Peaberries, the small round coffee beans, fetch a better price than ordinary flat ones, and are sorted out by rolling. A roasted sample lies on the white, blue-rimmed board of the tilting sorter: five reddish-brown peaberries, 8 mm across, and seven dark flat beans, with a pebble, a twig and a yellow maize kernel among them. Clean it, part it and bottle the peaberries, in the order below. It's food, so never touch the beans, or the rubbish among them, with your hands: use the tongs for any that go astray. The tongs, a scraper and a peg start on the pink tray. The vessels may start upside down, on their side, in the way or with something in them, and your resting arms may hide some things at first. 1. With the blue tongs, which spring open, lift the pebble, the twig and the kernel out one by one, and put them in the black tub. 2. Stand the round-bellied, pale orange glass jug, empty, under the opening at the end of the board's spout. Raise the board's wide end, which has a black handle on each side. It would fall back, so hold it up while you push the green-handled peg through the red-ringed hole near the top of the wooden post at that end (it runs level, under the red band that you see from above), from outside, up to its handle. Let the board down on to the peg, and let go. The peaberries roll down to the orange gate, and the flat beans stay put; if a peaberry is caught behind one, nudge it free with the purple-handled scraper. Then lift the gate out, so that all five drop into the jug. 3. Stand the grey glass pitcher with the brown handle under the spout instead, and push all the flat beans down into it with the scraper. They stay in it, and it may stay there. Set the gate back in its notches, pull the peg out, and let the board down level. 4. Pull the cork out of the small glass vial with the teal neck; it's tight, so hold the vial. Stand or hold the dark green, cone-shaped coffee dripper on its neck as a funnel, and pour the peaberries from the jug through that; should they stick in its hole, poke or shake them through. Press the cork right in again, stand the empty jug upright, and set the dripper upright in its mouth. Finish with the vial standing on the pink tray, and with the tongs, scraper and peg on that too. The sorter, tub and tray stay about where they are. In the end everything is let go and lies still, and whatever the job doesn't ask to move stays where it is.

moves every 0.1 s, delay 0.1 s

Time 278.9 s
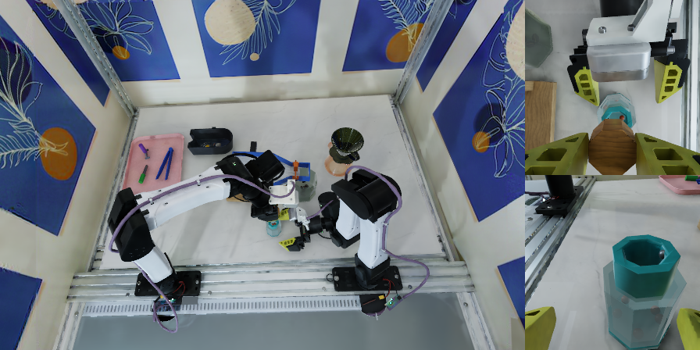C559 R496726330403524493494505600080 L496698335539592500500499400027

R492496519506507501500 L497515501501499505490
R494496518506506501500 L499513501501499504490
R495497517506506500500 L499512501501499504490
R495497516506506500500 L499512501500499503490
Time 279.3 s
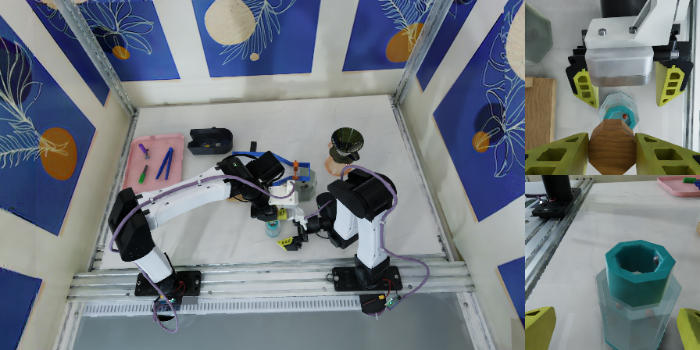C559 R495725330403523494494505600080 L495699335537593500501500400027

R495497516506506500500 L499512501500499503490
R496497514505505500500 L500510500500499503490
R498498510503503500500 L500506500
R499499505 L500502500
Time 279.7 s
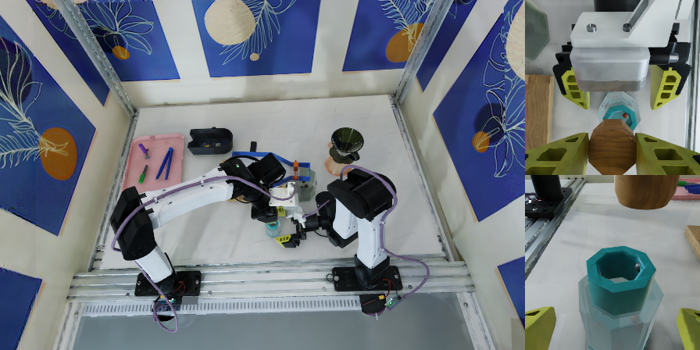C559 R493725334403523498498501600080 L495702335535594500501500400028

R500500502
hold
hold
hold
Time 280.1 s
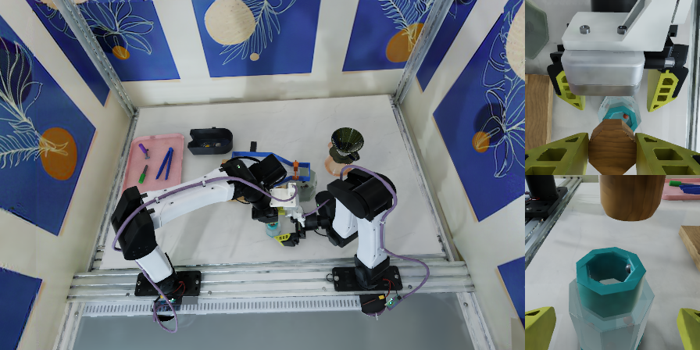C559 R493725335403524499499500600080 L495702335535594501502500400028

R498499499 L500503498
R496499498 L499506496
R494499497 L499509494
R494499497 L501508494
R495499499 L503505497
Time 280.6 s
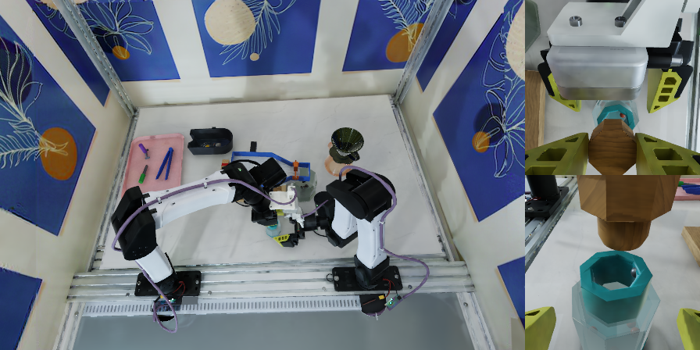C559 R492725334403524499499500600080 L494706333533594499502499400028

R497500501 L503503500502500497490
L503500501502500497490
L502497501
L503494501
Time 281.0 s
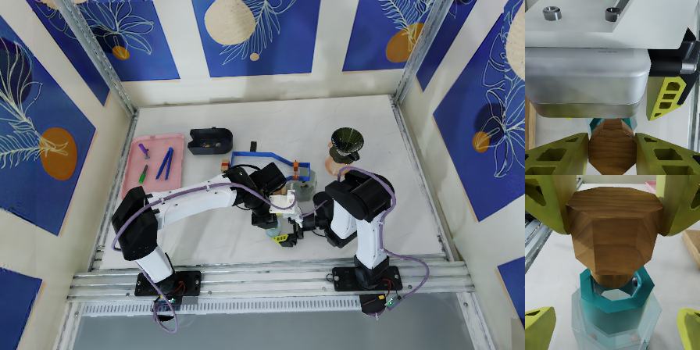C559 R491724334403523499499499600080 L494709333533594500502499400028

L503493500
L502493500
L501494500
L501494500
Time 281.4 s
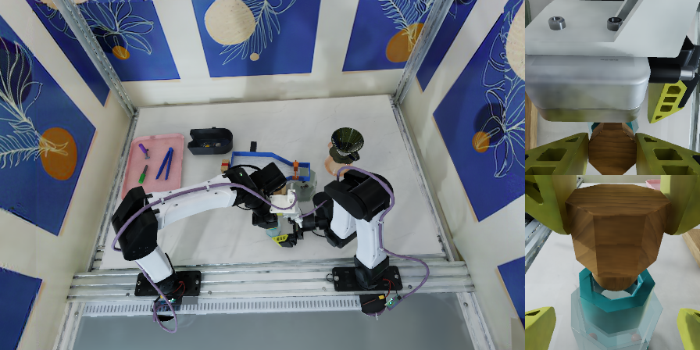C559 R491725334403524499499500600080 L495709333533594500502499400028

L501494500
L501494499
L501494500
L500496500
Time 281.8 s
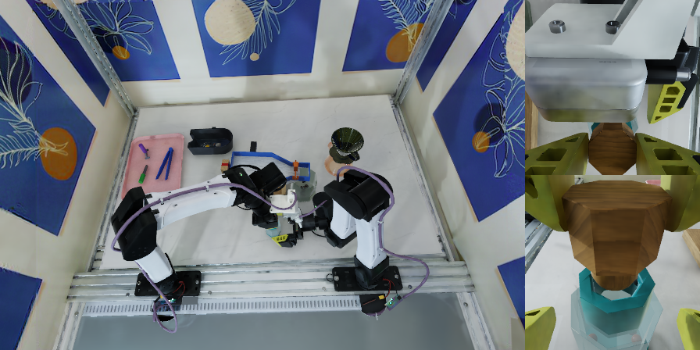C559 R491725334403524499499500600080 L495708333534594500502500400028

L500498500
hold
hold
hold
R500500500500500500460
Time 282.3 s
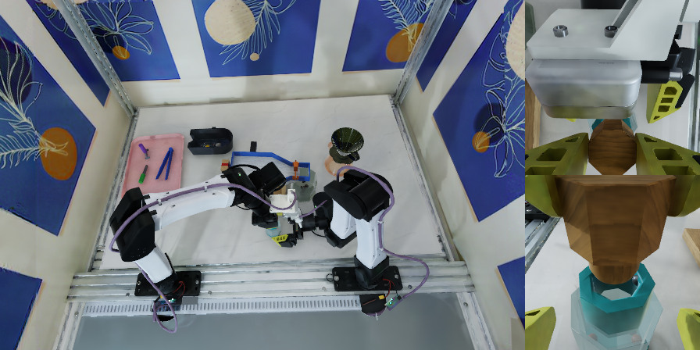C559 R491725334403524499499500600080 L495707333535594501502500400028

R500500500500500500460
R500500500500500500478
R500500499500500500487
R501500499500500500487
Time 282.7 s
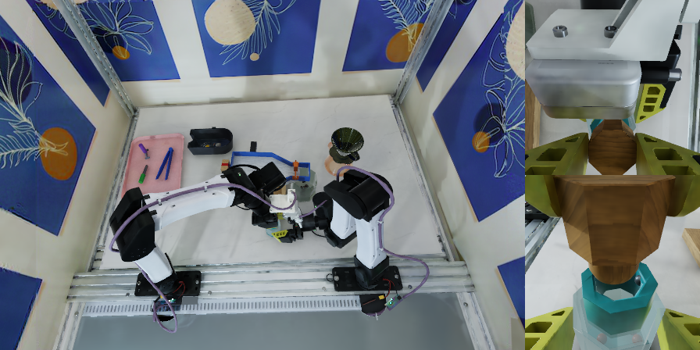C559 R491725334403524499499500600051 L495707333535594501502500400028

R501500499500500500487
L499501501
L499503501
L498504501
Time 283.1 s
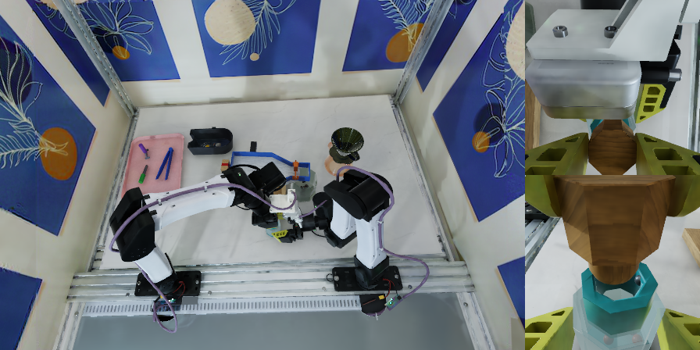C559 R491725334403524499499500600051 L495707333535594501502500400028

L497505501
L498504501
L498502501
L499502502
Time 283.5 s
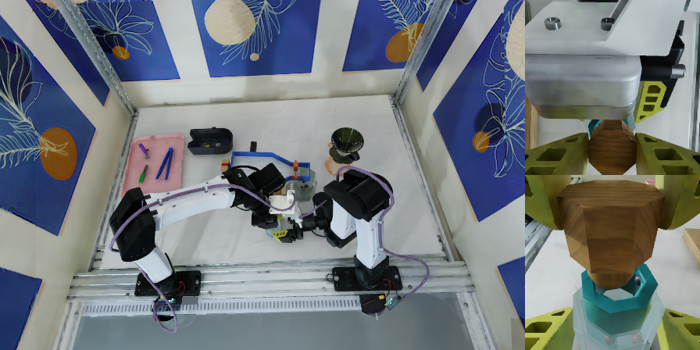C559 R491725334403524499499500600051 L495709332535594501502500400028

L499504502
L499505502
L499505502
L499506502
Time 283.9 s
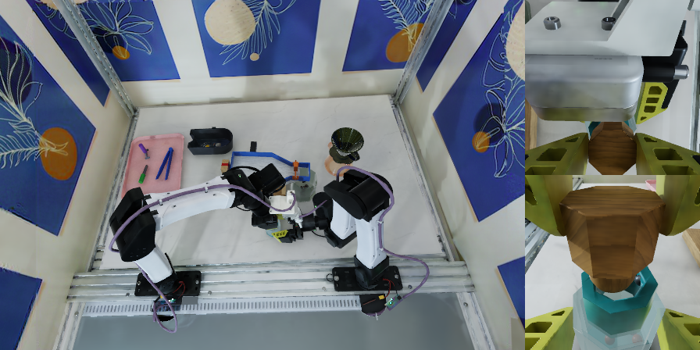C559 R491725334403524499499500600051 L495709332535594501502500400028

L499507501
L499506501
L499504502
L499503502
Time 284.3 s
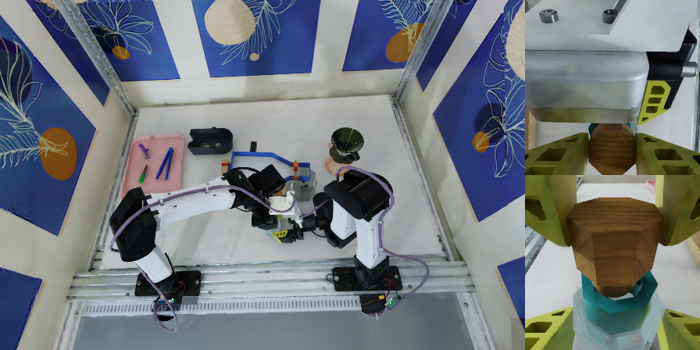C559 R491725334403524499499500600051 L495710332535594501502500400028

L499503502
L499503501
L499503500
L499503500
L500503500
L500503499
L500503499
L500503499
L500502499
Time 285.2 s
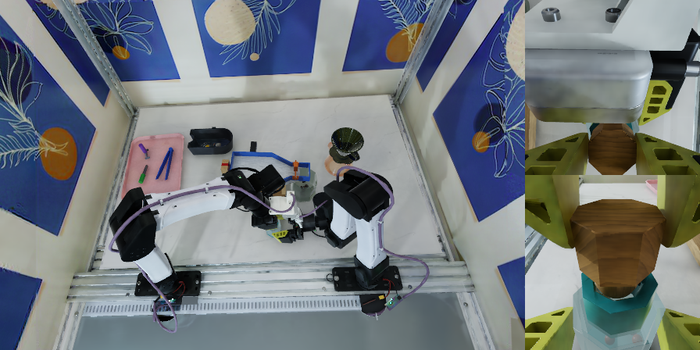C559 R491725334403524499499500600051 L495710333535594501502501400028

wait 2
L500502500
L500505500
L499508499499500501490
L498511498498500502490
L497513497498500503490
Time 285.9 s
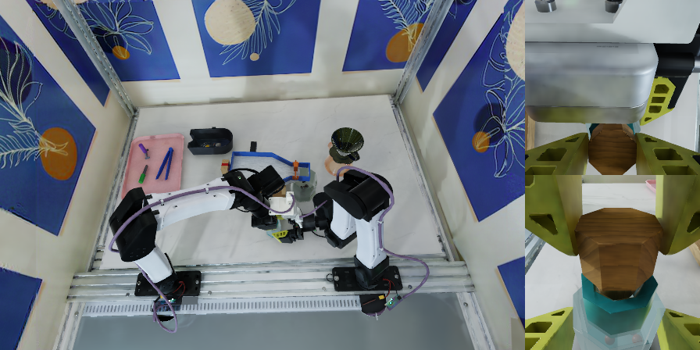C559 R491725334403524499499500600051 L494711333535594501502501400027

L495517497498500504490
L494519496497500505490
L492520496497500506490
L492517496497500506490
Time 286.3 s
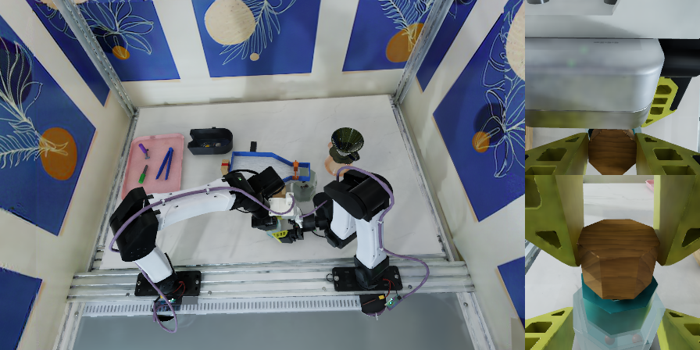C559 R491725334403524499499500600051 L494713333535594501502501400027

L492515496497500506490
L492514496497499505490
L492514496497500505490
L492514496497500505490
L492514495497500505490
L494510496498500504490
L497506497498500503490
L499503499499500501490
L501499500
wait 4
R500500500500500500536
R499500500500500500536
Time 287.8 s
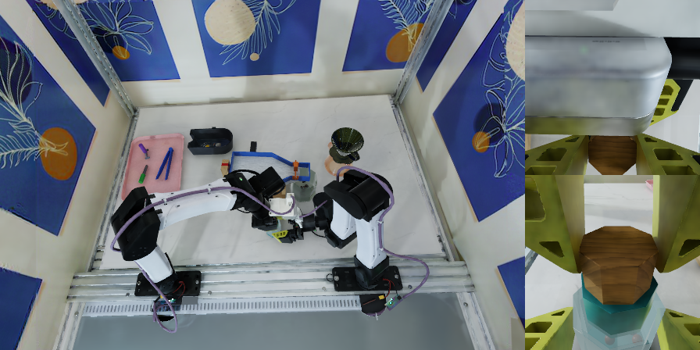C559 R491725334403524499499500600057 L494713333534594501501500400027

R500500500500500500522
hold
hold
hold
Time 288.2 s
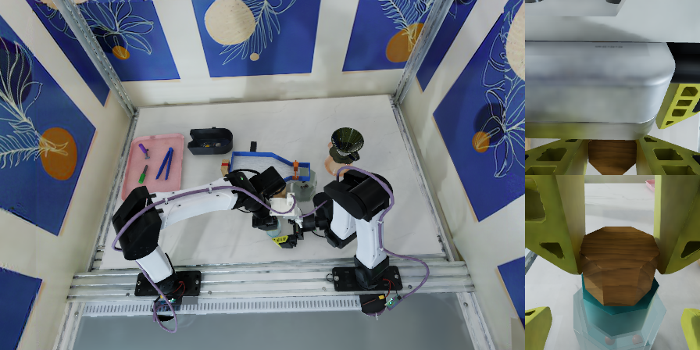C559 R491725334403524499499500600085 L495713333534594501501500400027

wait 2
R506499500
R513498500
R520497498500499499500 L500496500
R524495497 L500492500
R525491494501497499500 L500488500
R527493490500496497500 L500484499
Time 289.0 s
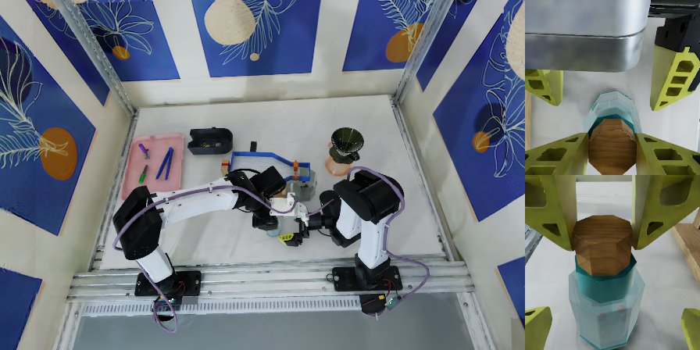C559 R497724336403524503503499600085 L494713333533594500501500400027

R529492487498496496500 L500476500
R530494485496496494500 L500471499501499497490
R530495481493497493500 L495452495501496497490
R529495480491498492500 L490435489501493497490
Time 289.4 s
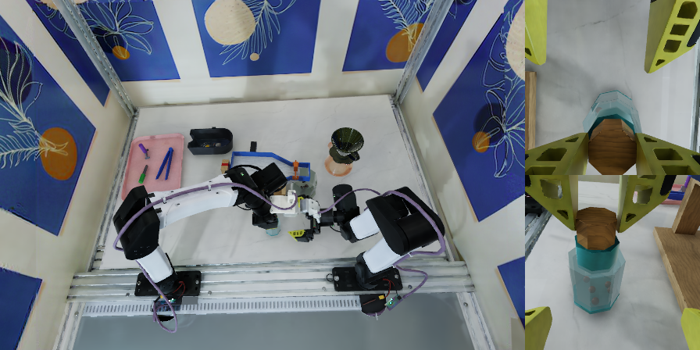C559 R506718337404527507505492600085 L494709333532595499502499400027

R526489482490500493500 L473422488502485496490
R524485483490502493500 L456416486503479496490
R523482481489503493500 L431433491503470497490
R523481482489504493500 L414453497502464499490
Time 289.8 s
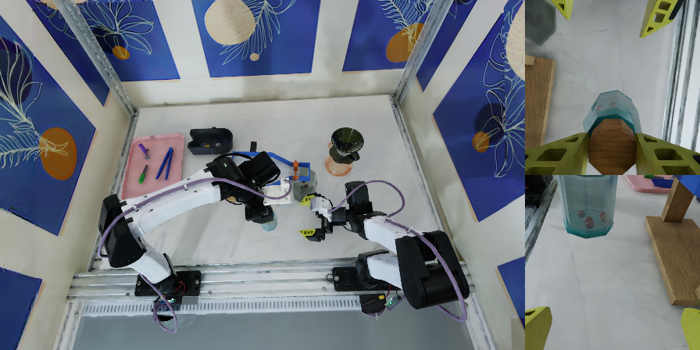C559 R515713336407534512510492599085 L489689330536593504514499401027

R523480485489506492500 L405471506501460501490
R523480486490507492500 L401483510500458502490
R523478488490510491500 L406492518500459502490
R523477490490512490500 L410497525501460502490
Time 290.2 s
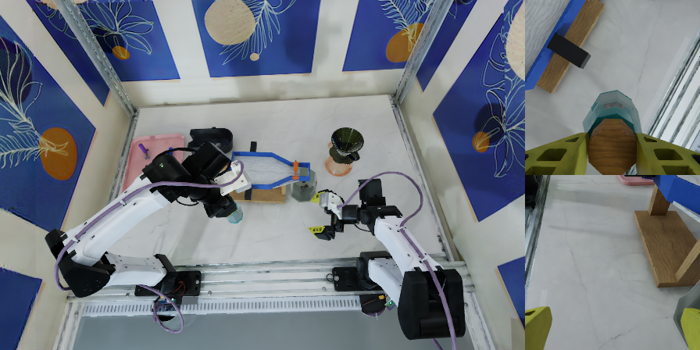C559 R522705336411541519518495598085 L462677333533592519552499414027

R523476493490514490500 L417502534502462502490
R524476495490516490500 L423506539502465502490
R522479495490516491500 L428508542503468501490
R520481495490515492500 L432508545503471501490
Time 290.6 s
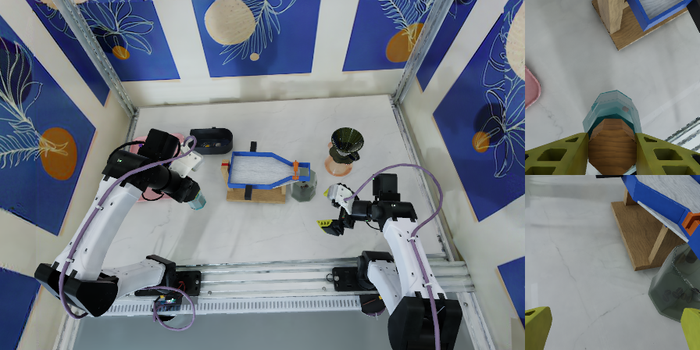C559 R529697337419549531532494594085 L433678345519593530586499449027

R513489493490511495500 L438509552504473500490
R508495493492507497500 L441506558507474500490
R503498492493504499500 L446501566511477500490
R502497493495503499500 L448495572513478501490
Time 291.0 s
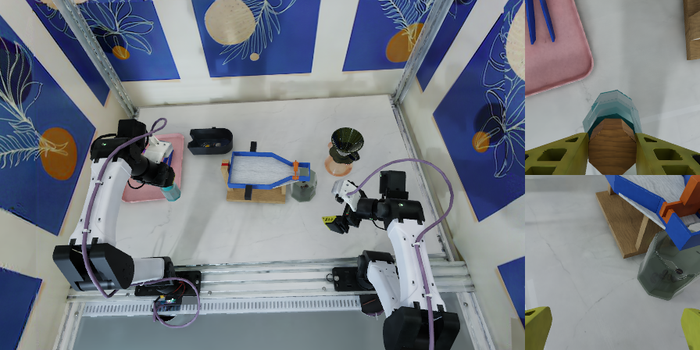C559 R533694338425555535541497591085 L411685358508596528598498481027

R501495495497503500500 L454495577514480502490
R501494495 L457497578514482503490
R500494496 L460500578513484504490
R500496498 L461499577512485505490
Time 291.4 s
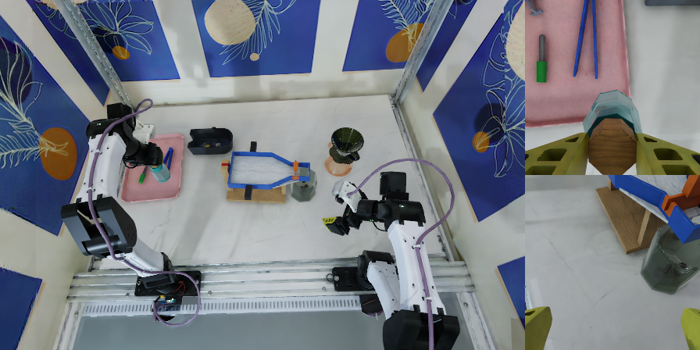C559 R533694336426557536543499590085 L397690379503595531600497500027

L460499578512485505490
L460498577512485505490
L462501569510487505490
L465504561508488505490
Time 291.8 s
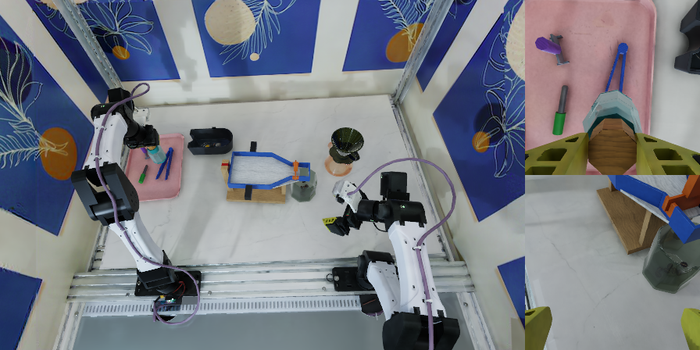C559 R533693336426557535543500590085 L387695402498594534599497512027

L472509545504492504490
L478513532500494503490
L484515517499496503490
L488515508498497503490
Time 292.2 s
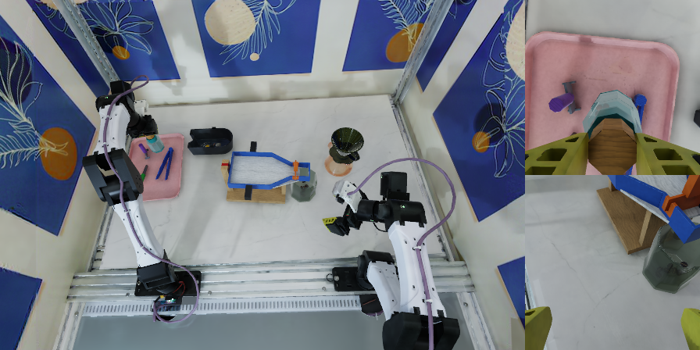C559 R533693336426557535543500590085 L381702417496594535598498517027

L490512502499497503490
L491511502501498503490
L491510502502498504490
L491510503502498504490
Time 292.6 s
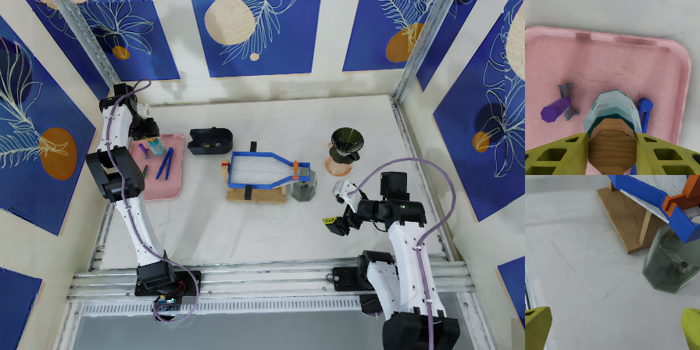C559 R533693336426557535543500590085 L380708417496595531598498518027

L490506506504498504490
L490503508505498505490
L490505507505498504490
L490505506505498504490
